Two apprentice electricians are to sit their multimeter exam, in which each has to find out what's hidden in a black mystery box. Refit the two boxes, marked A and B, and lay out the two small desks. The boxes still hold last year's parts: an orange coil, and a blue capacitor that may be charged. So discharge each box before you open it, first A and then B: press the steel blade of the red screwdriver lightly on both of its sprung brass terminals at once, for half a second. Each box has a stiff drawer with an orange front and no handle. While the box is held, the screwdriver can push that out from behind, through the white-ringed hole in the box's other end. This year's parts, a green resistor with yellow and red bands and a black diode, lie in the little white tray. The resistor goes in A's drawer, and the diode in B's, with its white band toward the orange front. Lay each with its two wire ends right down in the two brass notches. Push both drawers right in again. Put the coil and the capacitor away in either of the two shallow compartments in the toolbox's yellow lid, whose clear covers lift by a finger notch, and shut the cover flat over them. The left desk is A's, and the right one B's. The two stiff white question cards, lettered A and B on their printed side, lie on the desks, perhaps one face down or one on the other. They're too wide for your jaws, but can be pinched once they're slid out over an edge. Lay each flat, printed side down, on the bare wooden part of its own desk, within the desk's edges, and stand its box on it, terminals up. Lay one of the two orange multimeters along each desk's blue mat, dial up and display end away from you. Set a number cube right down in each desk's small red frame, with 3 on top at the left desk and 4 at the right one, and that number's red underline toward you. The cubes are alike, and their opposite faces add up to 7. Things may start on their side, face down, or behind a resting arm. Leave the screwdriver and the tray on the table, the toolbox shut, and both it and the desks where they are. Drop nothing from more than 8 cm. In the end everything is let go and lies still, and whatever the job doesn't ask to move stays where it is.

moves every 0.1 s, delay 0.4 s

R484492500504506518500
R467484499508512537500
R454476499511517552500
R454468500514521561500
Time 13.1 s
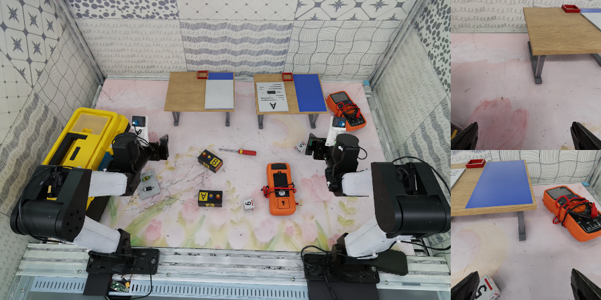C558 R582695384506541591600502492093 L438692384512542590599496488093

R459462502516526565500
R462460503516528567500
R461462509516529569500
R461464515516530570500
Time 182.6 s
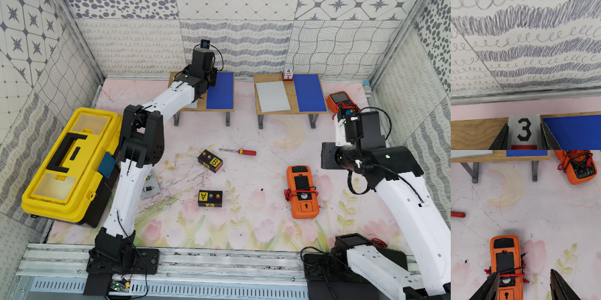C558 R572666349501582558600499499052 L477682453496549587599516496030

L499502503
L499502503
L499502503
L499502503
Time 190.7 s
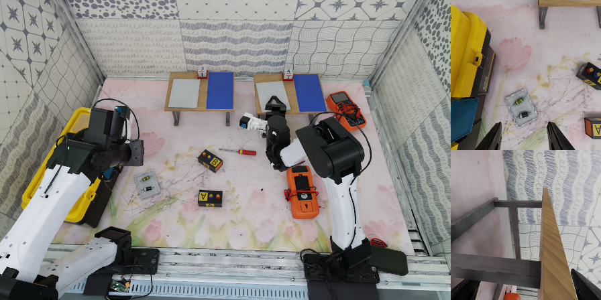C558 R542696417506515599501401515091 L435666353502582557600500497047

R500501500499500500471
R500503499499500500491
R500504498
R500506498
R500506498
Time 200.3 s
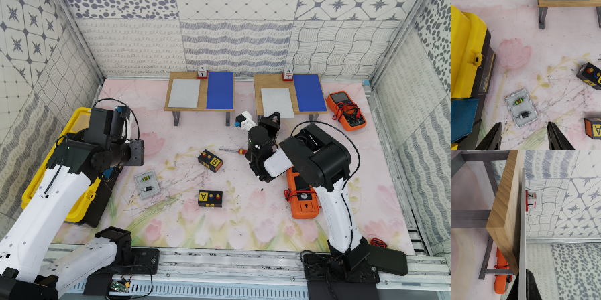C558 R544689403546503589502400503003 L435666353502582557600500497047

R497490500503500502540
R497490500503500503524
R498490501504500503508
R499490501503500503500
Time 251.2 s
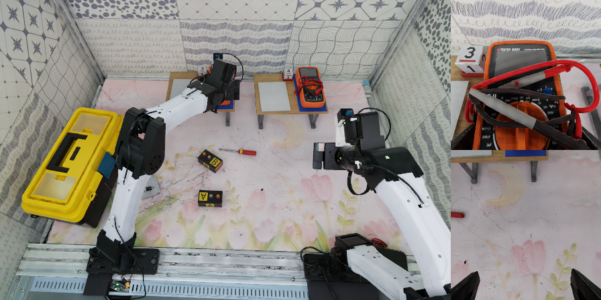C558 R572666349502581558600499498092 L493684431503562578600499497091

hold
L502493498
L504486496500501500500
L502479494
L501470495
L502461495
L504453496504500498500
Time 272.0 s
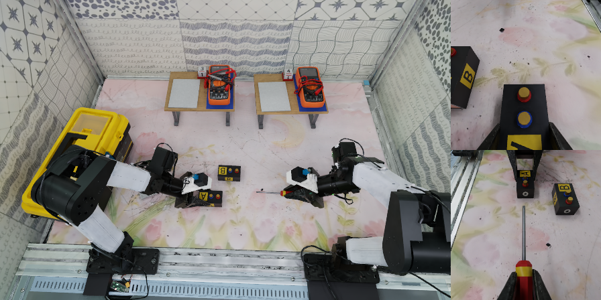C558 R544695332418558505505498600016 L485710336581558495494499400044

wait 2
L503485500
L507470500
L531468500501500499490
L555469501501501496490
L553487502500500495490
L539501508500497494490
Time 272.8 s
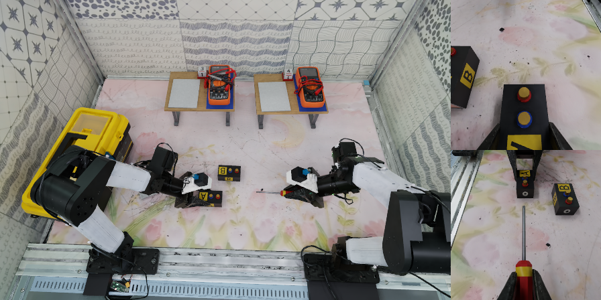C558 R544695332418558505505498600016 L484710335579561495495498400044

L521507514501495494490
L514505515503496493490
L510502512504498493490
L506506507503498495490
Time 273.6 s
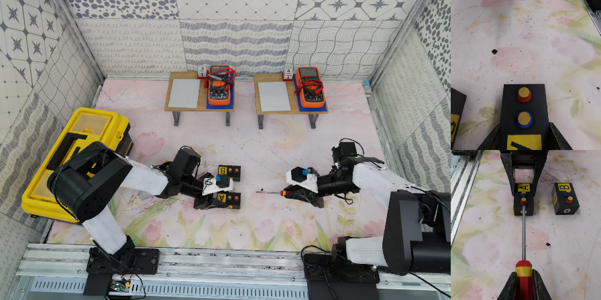C558 R544695332419558505505498600016 L500710335581559494493500400044

L500504500
L500504500
L500504500
L500504500
R486503501 L500504500
R472507501 L500504500
R460509502 L500504500
R457509508500502501490 L500504500
R461509514502505502490 L500504500
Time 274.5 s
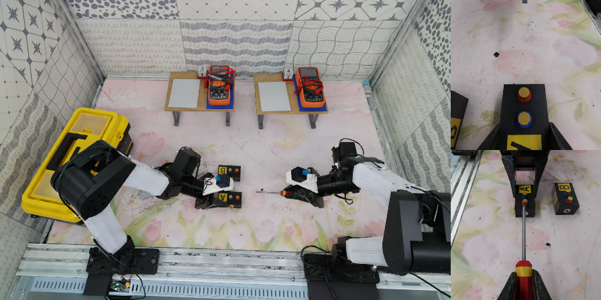C558 R542696331419558505505498600016 L500710335581558494493500400044

R464510517502506502490 L500504500
R470513516502506502490 L499504500
R474512516502505502490 L499504500
R483506515503505502490 L499504500
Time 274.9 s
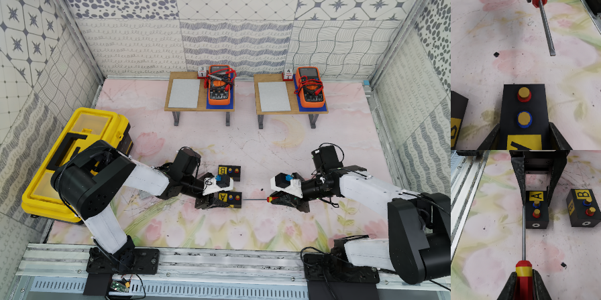C558 R531699329419558501501500600016 L500710335581558494493500400044

R489501514503504502490 L499504500
R494498511503503502490 L499504500
R495499507 L499504499
R496500504 L499504499
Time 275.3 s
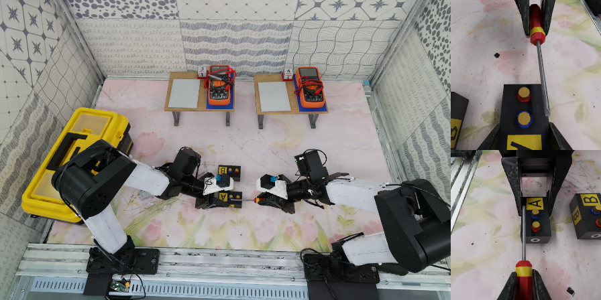C558 R524704330419558502504501600016 L501710335582558494493500400044

R496501503 L499504499
R497501502 L499504500
R498500501 L499504499
L499504499
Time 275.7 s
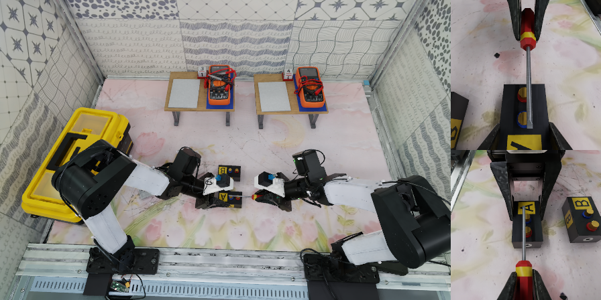C558 R523704333418557506507499600016 L501710335582558494493500400044

L499504499
L499504500
L499504500
R500503499 L499504500
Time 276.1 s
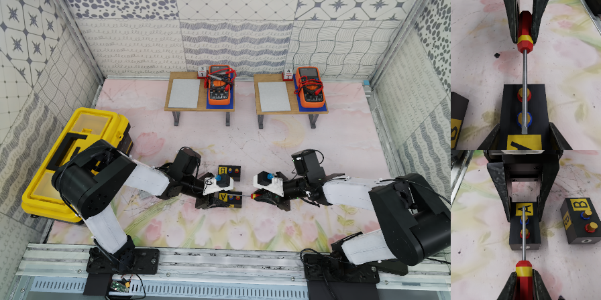C558 R522704333418557506507499600016 L501710335582558494493500400044

R500506499 L499504499
R500506499 L499504499
R500504500 L499504499
L499504500
L499504500
L499504500
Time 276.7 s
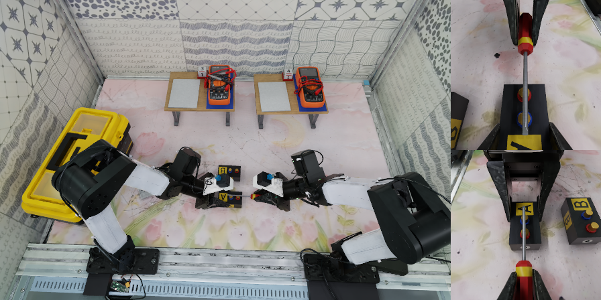C558 R522705333418557506507499600016 L501710335582558494493500400044

L499504500
L499504499
L499504499
R500502500 L499504500
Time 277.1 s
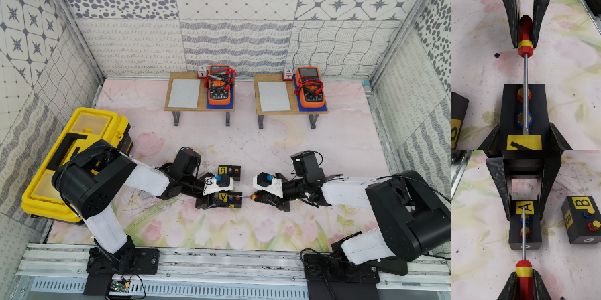C558 R522705333418557506507499600016 L501710335582558494493500400044

R500504500 L499504500
R501506500 L499504500
R501507500 L499504499
R501504500 L499504499
R501503500 L499504500
L498504500
R501502499 L499504500
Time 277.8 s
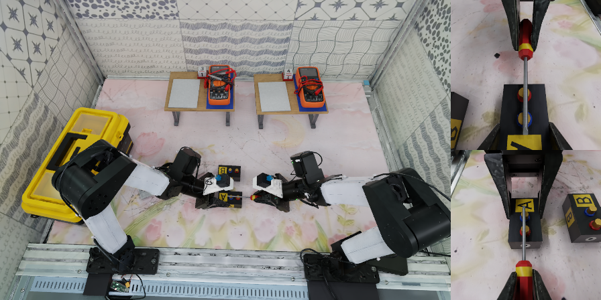C558 R522707333418557506507499600016 L501710335582558494493500400044

R501502498 L499504499
R502502498 L499504499
R502502498 L499504500
R502501498 L499504499
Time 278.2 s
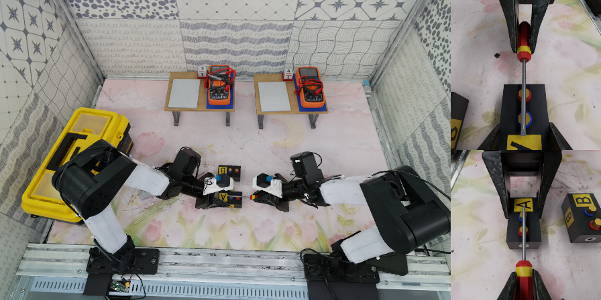C558 R522707334418557507507498600016 L501710335582558494493500400044

R501501498 L499504499
R501501498 L499504499
R501501499 L498504500
L498504500
L499504500
R500501498 L499504499
R500501498 L499504499
L499504499
R502492500500499499490 L499504499
R504483502 L499504499
R517481503500498499490 L499504500
R529480506 L499504499
R541487505502498501490 L498504499
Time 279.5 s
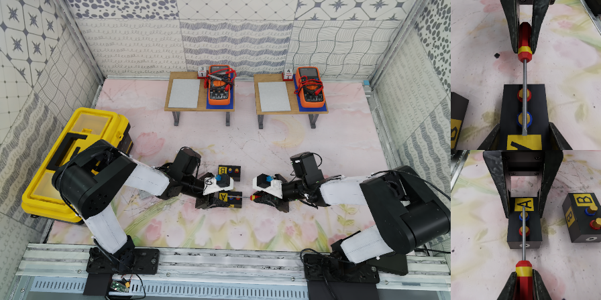C558 R522708333418557506506499600016 L501710335582557494493500400044

R544491499503496502490 L498504499
R531504495503494503490 L498504500
R517516494503493503490 L499504499
R503523494503493504490 L499504499
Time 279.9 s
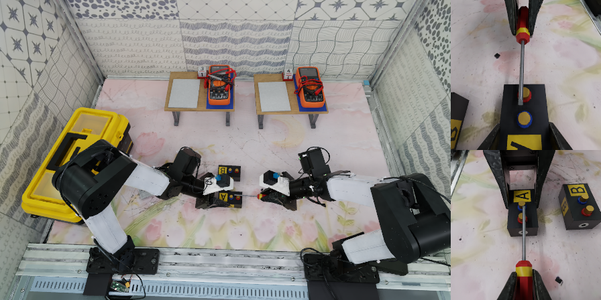C558 R534705334420560507510502600016 L501710335582557494493500400044

R497522498505495504490 L499504499
R496511504507497504490 L498504499
R496501510508498504490 L498504499
R496494512508499504490 L498504499
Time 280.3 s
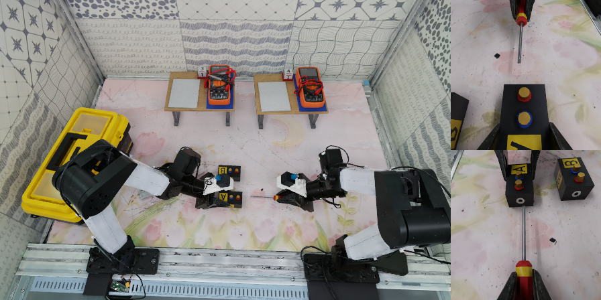C558 R541711331421561502506505600016 L501710335582557494493500400044

R496493509506499504490 L498504499
R496493507504500504490 L498504499
R496494506504500504490 L498504499
R496494505503500503490 L499504499
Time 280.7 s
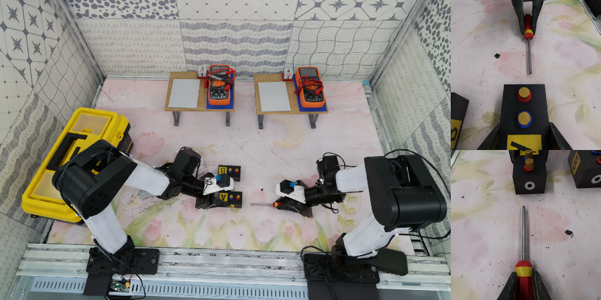C558 R541715331420560502504502600016 L501710335582557494493500400044

R498496503 L499504499
R499497502 L498504499
R500498501 L498504499
L498504499
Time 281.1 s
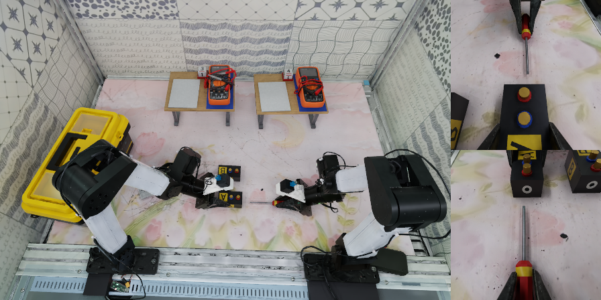C558 R540715332419559503504500600016 L501710335582557494493500400044

L499504499
R494498501 L499504499
R489498502 L499504499
R486498502 L498504499
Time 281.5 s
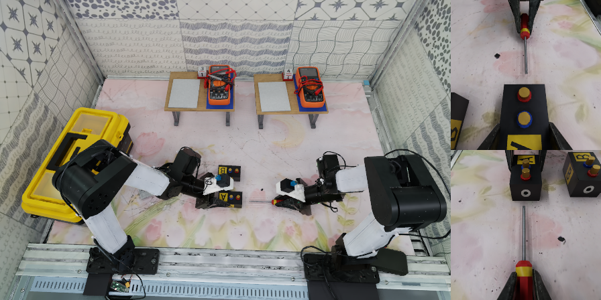C558 R540714332418558504504499600016 L501710335582557494493500400044

R486499501 L498504499
R489501502 L498504499
R491502503500503498490 L498504499
R495503503501503498490 L498504499
R499503503501502497490 L499504499
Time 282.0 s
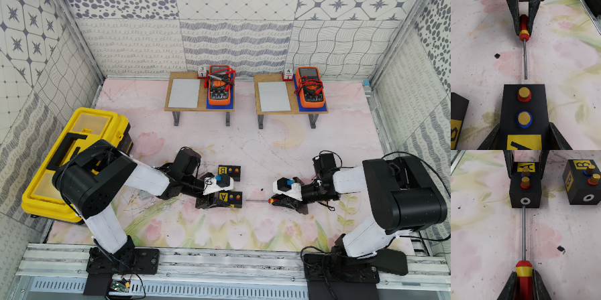C558 R535713332417556503503499600016 L501710335582557494493500400044

R499503504502501497490 L499504498
R499503504502500497490 L499504499
R499503504503500497490 L498504499
R499503504503500497490 L498504499
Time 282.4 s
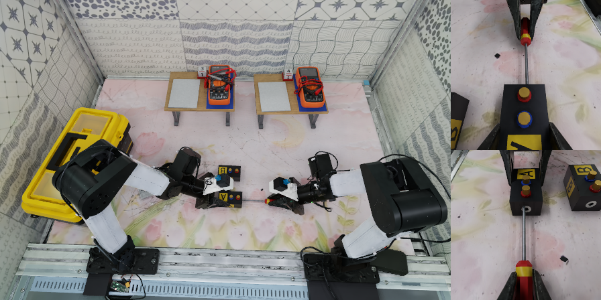C558 R534713332417556503505501600016 L501710335582557494493500400044

R499502504503500498490 L498504499
R499502504 L498504499
R499501504 L498504499
R500502504 L498504499
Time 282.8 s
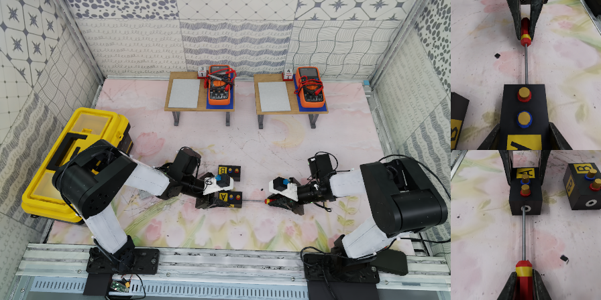C558 R534713332418557504505501600016 L501710335582557494493500400044

R502502504502501499490 L498504499
R502502504 L499504499
R501501503 L499504499
R501501502 L499504499
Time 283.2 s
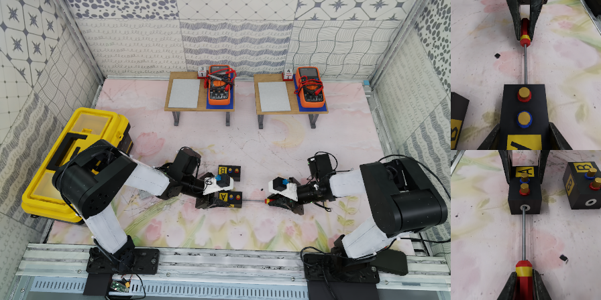C558 R534713333418557504505500600016 L501710335582557494493500400044

R501501502 L498504499
R501501501 L498504499
R501501501 L498504499
L498504499
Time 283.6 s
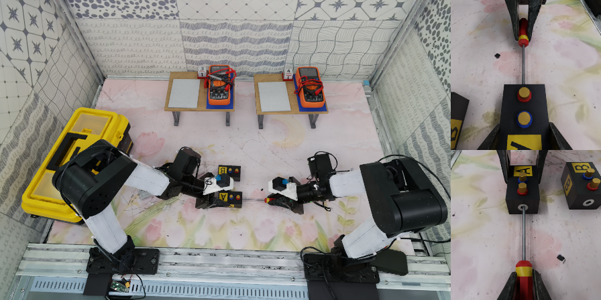C558 R534713333418557505505499600016 L501710335582557494493500400044

L498504499
L498504499
L498504499
L499504499
L499504498
L499504499
R500502498 L498504499
R500503497 L498504499
R500503497 L498504499
R500502498 L498504499
R500502498 L498504499
R500502498 L498504499
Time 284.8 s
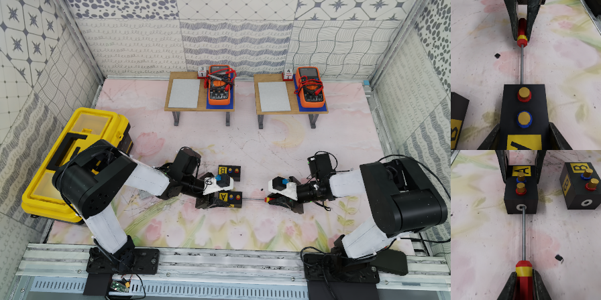C558 R534713334418557506506498600016 L501710335582557494493500400044

R500502498 L499504499
R500502498 L499504499
R500501498 L498504499
R500501498 L498504499
R500501498 L498504499
R500501498 L499504499
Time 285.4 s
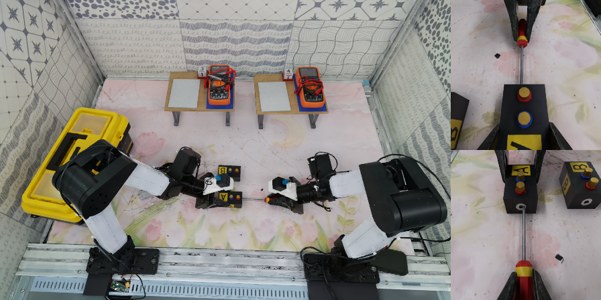C558 R534714334418557506506498600016 L501710335582557494493500400044

R500501498 L498504499
L498504499
L498504499
L499504499
L499504499
L499504499
R500500499 L498504499
L498504499
L498504499
L499504499
L498504499
L498504499
L498504499
L499504499
L499504499
R499499500 L498504499
L498504499
L498504499
L499504499
L499504499
L498504499
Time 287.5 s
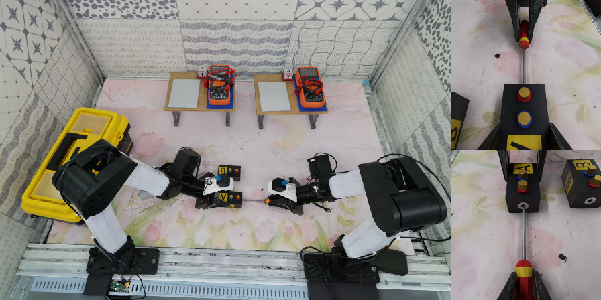C558 R534714333418558505506499600016 L501710335582557494493500400044

L498504499
L498504499
L499504499
L499504499
L498504499
R497500500 L498504499
R495500500 L498504499
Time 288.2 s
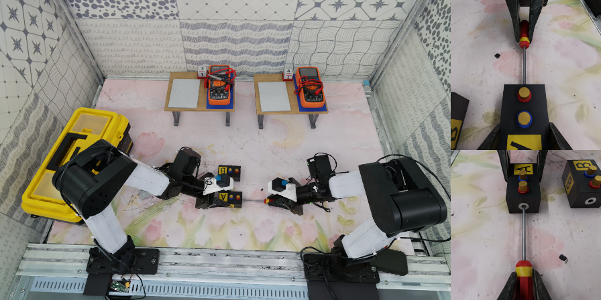C558 R534714333418558505506499600016 L501710335582557494493500400044

R491500501 L499504499
R489500501 L498504499
R484499502 L498504499
R482499502 L498504499
R481499502 L499504498
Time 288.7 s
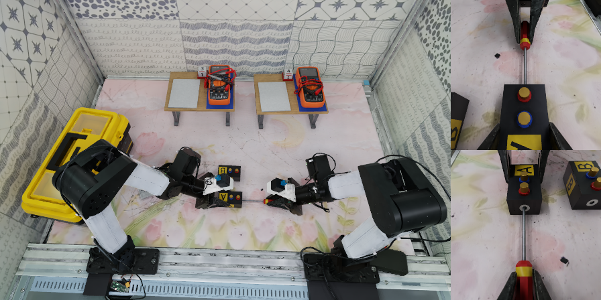C558 R533714333419558505506499600016 L501710335582557494493500400044

R481500502 L499504499
R480500502 L498504499
R480500502 L498504499
R479500502 L498504499
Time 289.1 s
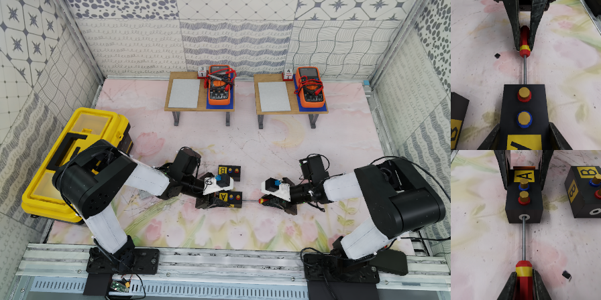C558 R527714333419559506506498600016 L501710335582557494493500400044

R479500502 L498504499
R484500502 L498504499
R490500502 L499504499
R494500502 L499503499
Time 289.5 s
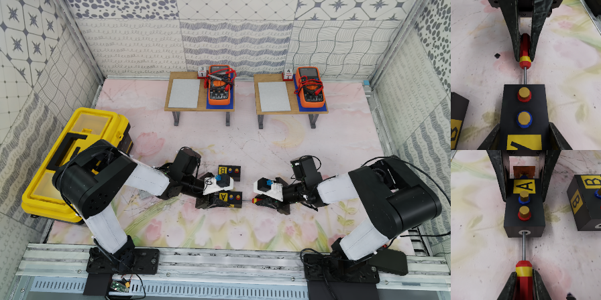C558 R522714333420559506506498600016 L501710335582557494493500400044

R495500502 L498503499
R495500502 L498504499
R495500502 L498504499
R495499502 L498504499
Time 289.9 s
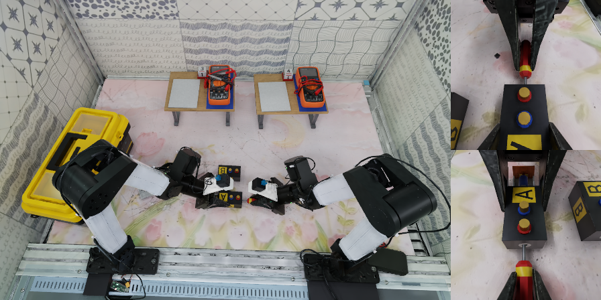C558 R520714333419559507507499600016 L501711335582557494493500400044

R496499501 L498504499
R497499501 L498504499
R508499502 L499504499
R518499502 L499504499
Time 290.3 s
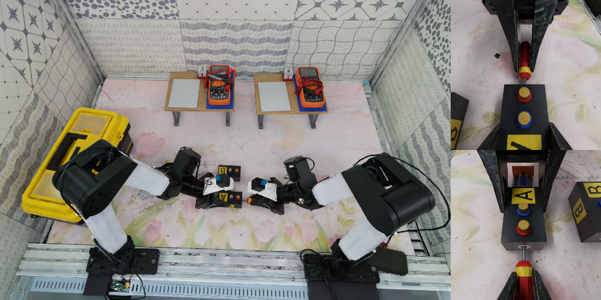C558 R520714334419558506507499600016 L501711335582557494493500400044

R528500501 L498504499
R534500499 L498504500
R536500498 L498504499
R537499498 L498504499
R533499497502498498490 L498503499
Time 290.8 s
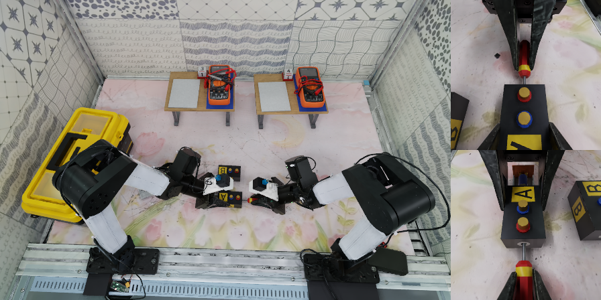C558 R522714334418557505506500600016 L501710335582557494493500400044

R529499498502498498490 L498504498
R519498498503498498490 L498503498
R511498497502498499490 L498504498
R505498495 L498503498
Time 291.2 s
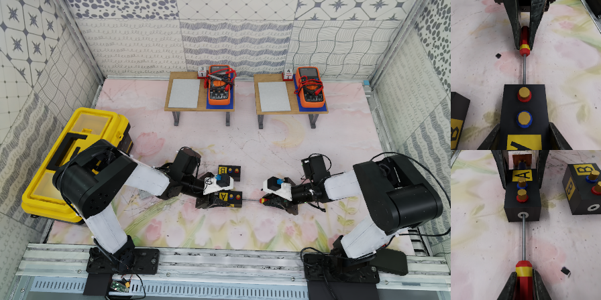C558 R533714333418557505507501600016 L501710336582557495494500400044

R504497498 L498504498
R503497499 L498503498
R503496500 L498503498
R503496500 L498503498
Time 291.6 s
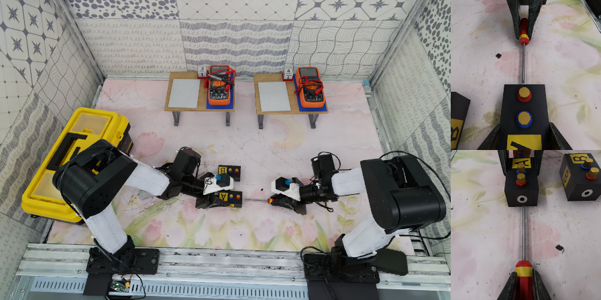C558 R536715333419558505506500600016 L501710336582557495494500400044

R502497501 L498503498
R500498501 L498503498
R500499500 L498503498
L498503498
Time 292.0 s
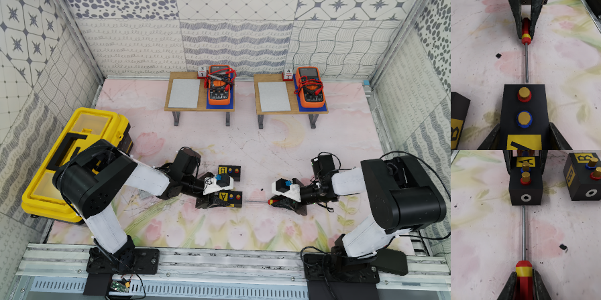C558 R537714333419558505505499600016 L501710336582557495494500400044

R503482501 L498503498500500501522
R506466501 L498503498500500501522
R509458519 L498502498500500500520
R511462532498501501490 L503494500
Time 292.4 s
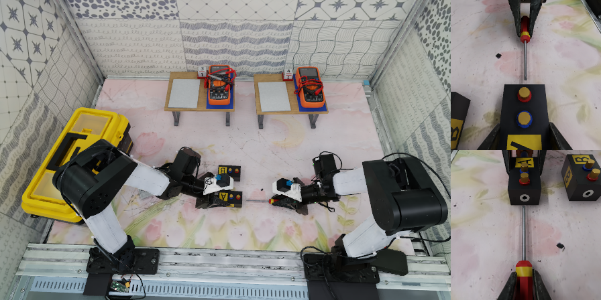C558 R537714333419558505505499600016 L501710336582557495494500400044

R512475539494501500490 L505490502501501496500
R512484538492501500490 L505490502501501496500
R509492526491500500490 L501480503501501496500
R506495518492499500490 L498469503502501496500
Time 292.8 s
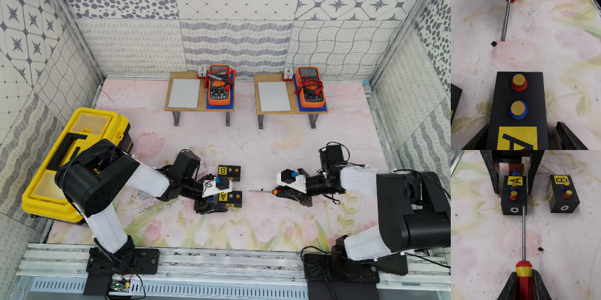C558 R540701341419557510507492599016 L499714335579560495495498400064

R502500505493499500490 L495460502501501497500
R500503498494499500490 L493457502
R500506494495500500490 L494469519
R500506495495500500490 L494481535498502500500
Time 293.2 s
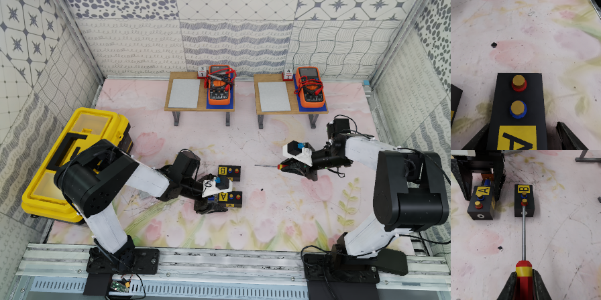C558 R544695356419557511508493599016 L499711335580560495495499400064

R500506496496500500490 L496494548497502501500
R500506496496500500490 L497503548497503501500
R500506497497500500490 L498506535496504501500
R500504498 L498505524497504500500
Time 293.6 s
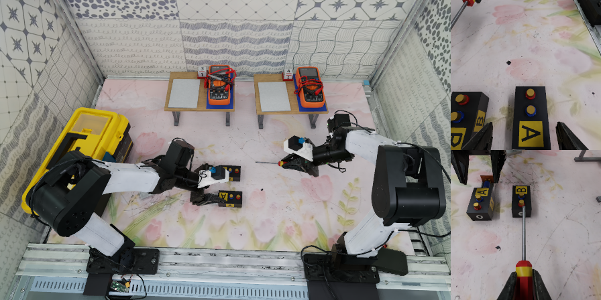C558 R544694356419558509508496600016 L497699345582558499497503400064

R500502499 L500501510497504499500
L501499501498503499500
L501498497498503499500
L502498498498502498500
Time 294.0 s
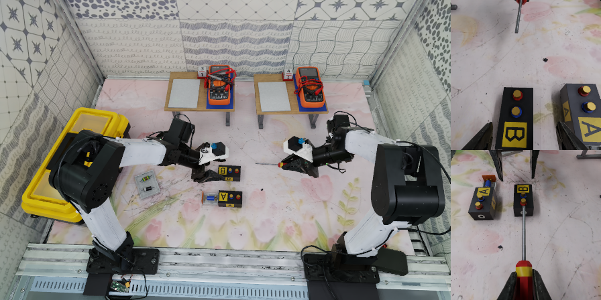C558 R544695355419558507508498600016 L497701359581559498497502400064

L502498498498502498500
L502497499498502498500
L502498500
hold
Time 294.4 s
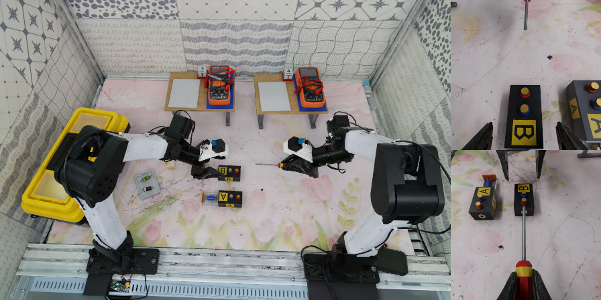C558 R544695355419558507508498600016 L497701359580560497495501400064

hold
hold
hold
hold
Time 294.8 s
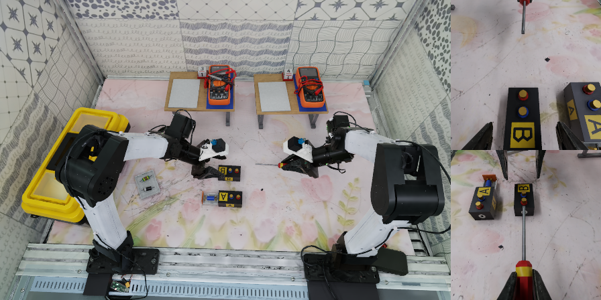C558 R544695355419558507508499600016 L497700359581558495494500400064

hold
L500506503
L500513506
L504520504501501500500
L508522503
L511519502503501499500
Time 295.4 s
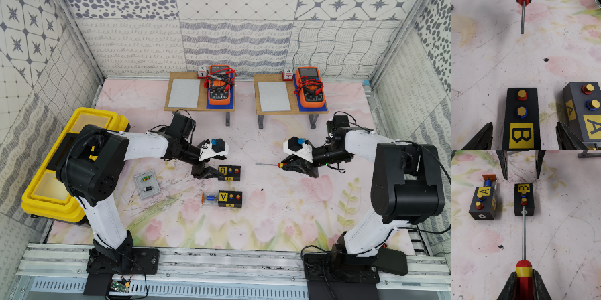C558 R544695355419558507508499600016 L497701358581558494494499400064

L510517502503501499500
L508510500
L506506499
L504501499
